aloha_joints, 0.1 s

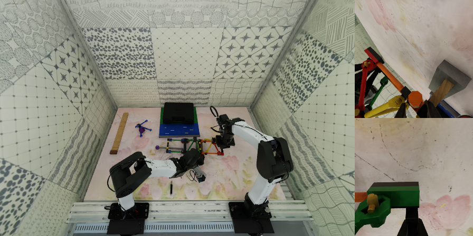R joints 15 103 76 -60 1 18, 325 -222 80, 2 -1 -100, -5 -100 0, 10. L joints -60 103 50 18 -8 114, 259 -85 83, 52 -62 -58, 4 70 -71, 24. Camera -99 53 877, 64 0 -77, -1 -100 -1
[-1.044, 1.792, 0.865, 0.307, -0.147, 1.995, 0.26, 0.265, 1.804, 1.330, -1.056, 0.010, 0.310, 0.11]

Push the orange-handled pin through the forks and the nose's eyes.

[-1.070, 1.664, 0.811, 0.204, -0.129, 1.989, 0.25, 0.265, 1.804, 1.330, -1.056, 0.010, 0.310, 0.00]
